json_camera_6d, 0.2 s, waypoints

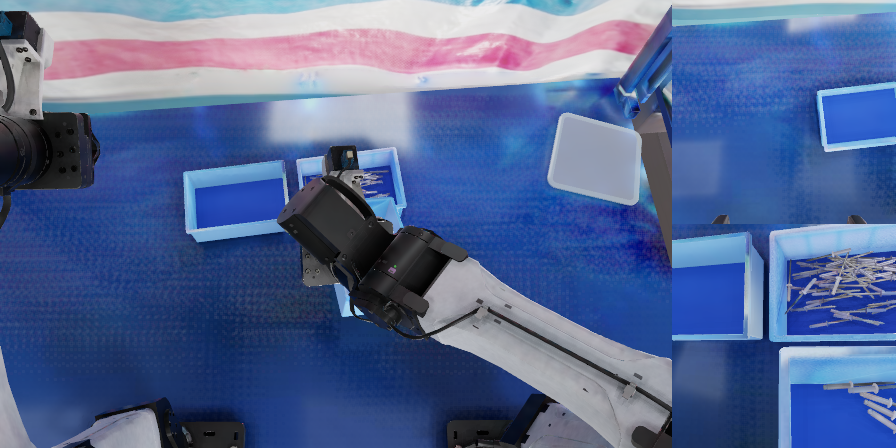R -6 18 750, -24 -16 96, 97 -7 23, 3. L -268 -74 607, 0 -13 99, 100 -1 0, 51. Camera 851, -1 -35 -94
{"right": {"position": [-0.006, 0.018, 0.750], "rotation": [-0.030, -0.985, -0.168, 0.971, -0.068, 0.227], "gripper": 0.003}, "left": {"position": [-0.268, -0.074, 0.607], "rotation": [-0.008, -0.991, -0.135, 1.000, -0.007, -0.003], "gripper": 0.051}}

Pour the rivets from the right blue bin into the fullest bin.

{"right": {"position": [-0.013, 0.013, 0.742], "rotation": [-0.022, -0.982, -0.186, 0.963, -0.071, 0.261], "gripper": 0.000}, "left": {"position": [-0.268, -0.074, 0.607], "rotation": [-0.008, -0.991, -0.134, 1.000, -0.008, -0.003], "gripper": 0.052}}
